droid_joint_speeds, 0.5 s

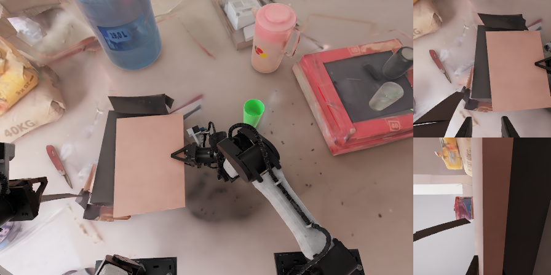R joints 32 171 81 77 -52 79, 364 155 80, 9 99 -14, -1 -14 -99, 12. L joints 62 65 63 -66 36 54, 197 389 422, 66 0 -75, 0 -100 1, 28. Camera 59 14 911, 41 3 -91, -4 -100 -5

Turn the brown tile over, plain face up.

[0.00, 0.01, 0.06, -0.01, 0.07, 0.03, 1.00, 0.00, 0.00, 0.00, 0.00, 0.00, 0.00, 0.70]
